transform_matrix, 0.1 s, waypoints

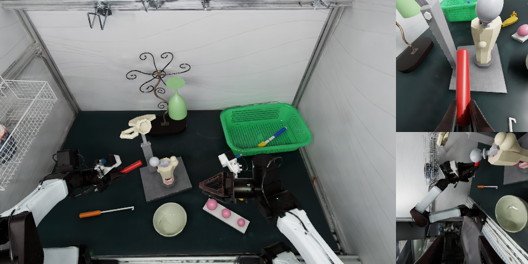R 175 -88 253, 12 97 -20, 15 -22 -96, 45. L 301 218 132, 46 -74 -49, -88 -43 -19, 18. Camera -140 -65 878, 65 0 -76, -1 -100 0
right matrix: 0.981 0.152 0.123 0.175 -0.088 -0.221 0.971 -0.088 0.175 -0.963 -0.204 0.253; gripper: 0.045
left matrix: 0.072 -0.883 0.465 0.301 -0.521 -0.431 -0.737 0.218 0.850 -0.189 -0.491 0.132; gripper: 0.018

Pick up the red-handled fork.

right matrix: 0.985 0.162 0.052 0.168 -0.007 -0.265 0.964 -0.084 0.170 -0.950 -0.260 0.242; gripper: 0.044
left matrix: -0.087 -0.935 0.342 0.249 -0.491 -0.259 -0.832 0.186 0.867 -0.241 -0.437 0.149; gripper: 0.000
